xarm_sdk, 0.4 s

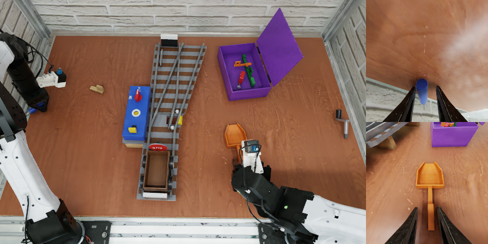R 202 -170 26, 76 12 -63, 15 -99 -1, 38. L 400 499 15, -16 10 -98, -70 -71 4, 38. Camera -6 6 716, 44 0 -90, 1 -100 0
right.set_servo_cartesian([202.2, -169.6, 26.3, -179.4, -50.6, 8.1])
right.set_gripper_position(348)
left.set_servo_cartesian([400.3, 498.8, 14.7, 177.5, 10.8, -45.0])
left.set_gripper_position(351)

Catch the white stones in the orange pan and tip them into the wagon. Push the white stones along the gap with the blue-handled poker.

right.set_servo_cartesian([199.8, -173.6, 21.8, -180.6, -49.9, 8.9])
right.set_gripper_position(350)
left.set_servo_cartesian([404.4, 499.7, 10.0, 178.7, 10.2, -44.9])
left.set_gripper_position(363)
